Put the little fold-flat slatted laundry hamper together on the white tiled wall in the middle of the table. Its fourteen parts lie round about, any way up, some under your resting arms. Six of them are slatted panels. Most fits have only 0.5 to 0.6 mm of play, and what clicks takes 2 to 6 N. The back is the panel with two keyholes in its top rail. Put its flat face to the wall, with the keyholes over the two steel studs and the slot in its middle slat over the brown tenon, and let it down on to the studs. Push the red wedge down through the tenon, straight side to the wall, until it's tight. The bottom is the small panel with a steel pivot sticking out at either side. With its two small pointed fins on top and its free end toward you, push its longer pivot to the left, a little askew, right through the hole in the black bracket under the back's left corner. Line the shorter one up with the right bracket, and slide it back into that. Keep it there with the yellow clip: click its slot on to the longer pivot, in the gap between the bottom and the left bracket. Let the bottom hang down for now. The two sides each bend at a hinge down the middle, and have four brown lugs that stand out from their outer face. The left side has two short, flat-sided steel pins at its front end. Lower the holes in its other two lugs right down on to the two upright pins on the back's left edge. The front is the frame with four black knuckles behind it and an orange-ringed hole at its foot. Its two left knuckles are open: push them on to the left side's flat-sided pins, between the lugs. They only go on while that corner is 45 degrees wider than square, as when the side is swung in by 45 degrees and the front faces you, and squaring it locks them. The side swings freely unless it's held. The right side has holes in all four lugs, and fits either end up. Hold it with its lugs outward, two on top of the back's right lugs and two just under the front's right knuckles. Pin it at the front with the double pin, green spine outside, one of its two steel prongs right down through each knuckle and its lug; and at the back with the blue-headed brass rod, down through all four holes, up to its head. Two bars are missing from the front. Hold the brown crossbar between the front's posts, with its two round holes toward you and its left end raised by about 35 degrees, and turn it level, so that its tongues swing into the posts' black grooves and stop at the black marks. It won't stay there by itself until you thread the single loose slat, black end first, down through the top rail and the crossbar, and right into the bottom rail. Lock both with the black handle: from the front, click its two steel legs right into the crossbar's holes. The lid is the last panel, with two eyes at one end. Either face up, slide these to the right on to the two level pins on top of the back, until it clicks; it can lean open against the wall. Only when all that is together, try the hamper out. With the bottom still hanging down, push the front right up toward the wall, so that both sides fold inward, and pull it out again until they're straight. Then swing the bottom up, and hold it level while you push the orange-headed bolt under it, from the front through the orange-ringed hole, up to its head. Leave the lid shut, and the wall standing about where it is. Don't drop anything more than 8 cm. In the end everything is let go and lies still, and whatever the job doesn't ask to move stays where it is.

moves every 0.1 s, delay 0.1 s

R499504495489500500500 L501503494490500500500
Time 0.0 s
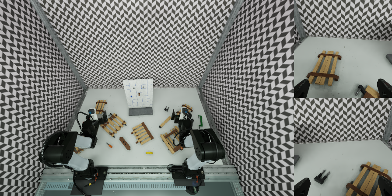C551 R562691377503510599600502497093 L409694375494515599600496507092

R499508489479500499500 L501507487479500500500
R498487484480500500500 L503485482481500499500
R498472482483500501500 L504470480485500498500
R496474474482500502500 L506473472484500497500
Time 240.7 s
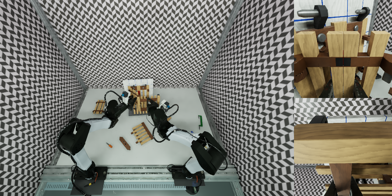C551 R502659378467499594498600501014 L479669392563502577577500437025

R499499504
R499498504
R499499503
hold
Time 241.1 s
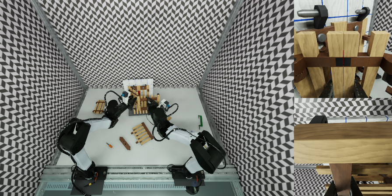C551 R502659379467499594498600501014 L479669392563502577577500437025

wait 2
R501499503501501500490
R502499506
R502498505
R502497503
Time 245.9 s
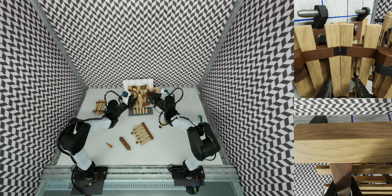C551 R501657390430498572498600501014 L479669392563502577577500437032

R499505496 L488500491
R499505496 L480500479
R499505496 L471496471
R499505496 L462500456499500501500
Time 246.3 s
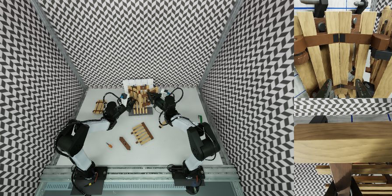C551 R501657390430498572498600501014 L474672386563505577577499437032

R499505496 L457507445495501503500
R500503497 L450520442489499506500
R500501498 L446531445483496509500
L447533456478493512500
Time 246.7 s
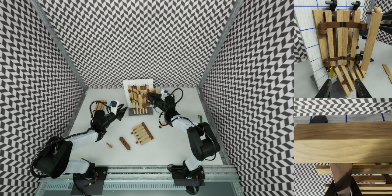C551 R501659389430499572498600500014 L458672368561509579579498439032

L450533464474491514500
L456525469473491514500
L460519470472491514500
L464506466474492512500
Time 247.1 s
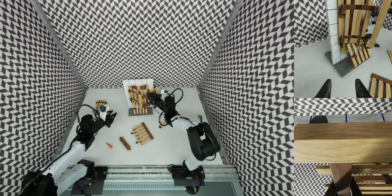C551 R501659389430499571498600500014 L442673359550528582586497449032

L465498461476492511500
L467494456479492510500
L470492454482492509500
L478489464489494507500
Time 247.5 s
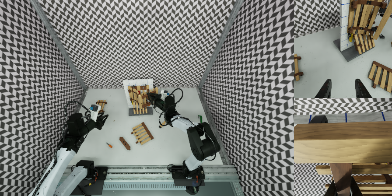C551 R501659389430499571498600500014 L433663348541541582590497456032

L484485476496494505500
L490493487497496503500
L492501494497497503500
L493504497497497502500
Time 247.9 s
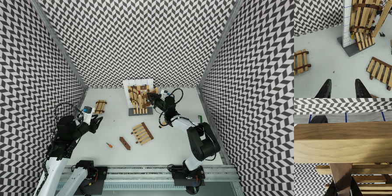C551 R501659389430499571498600500014 L430658342537543582591499459032

L495502498498498502500
L495500499
L495500499
L496498500
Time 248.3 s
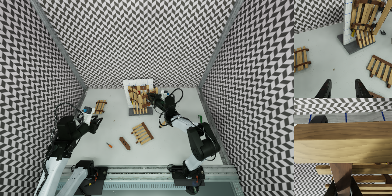C551 R501659389430499571498600500014 L429659342536544582592499460032

L498498500
hold
hold
hold
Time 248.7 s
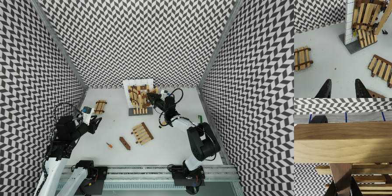C551 R501659389430499571498600500014 L428659342535545582592500461032

hold
R496500497500504500490
R493500495500508501490
R493501491500517501490
R497501490500526501490
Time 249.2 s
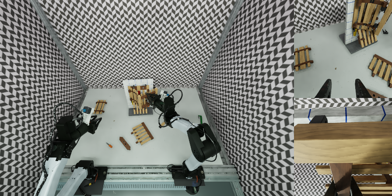C551 R498659386432499573498600499014 L428659342535545582592500461032

R503501488500535501490
R509501488500540502490
R512501486499543502490
R513501484499544501490
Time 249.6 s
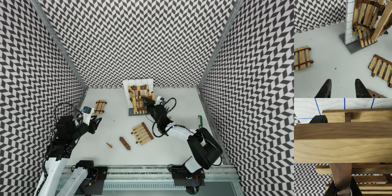C551 R493659378454499589498600500014 L428659342535545582592500461032

R509501482499542501490
R504501482499539501490
R491501487500529501490
R479502490500518500490
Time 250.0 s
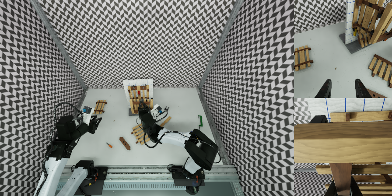C551 R489659370483499599498600501014 L428659342535545582592500461032

R486501495500511500490
R493501499500507500490
R498502501500504500490
R496501501
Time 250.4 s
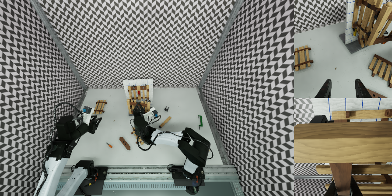C551 R487659368491499600499600501014 L428659342535545582592500461032

R495501501
R495501501
R495502501
R497502501
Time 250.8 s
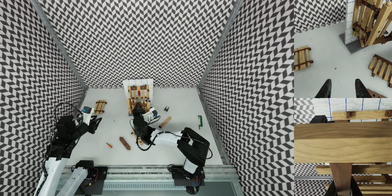C551 R486658368492498600499600501014 L428659342535545582592500461032

R499502501
hold
hold
R501500501500500500524
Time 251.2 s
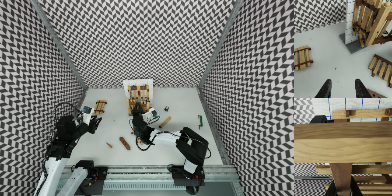C551 R486659368492498600498600502014 L428659342535545582592500461032

R502499502500500500524
R501499501500500500520
R501503500
R501506494
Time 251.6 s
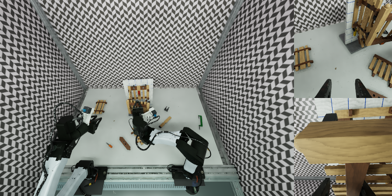C551 R485657369492496600496600503037 L428659342535545582592500461032

R502507489499500497500
R503508484498499497500
R504508482498499497500
R507507483498500497500
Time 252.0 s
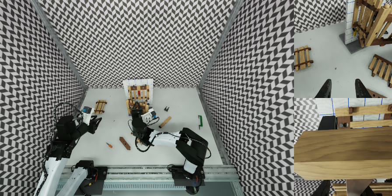C551 R484657365491497600496600503037 L428659342535545582592500461032

R508506486
R508507490498501497500
R508507490498500497500
R508507489498500497500
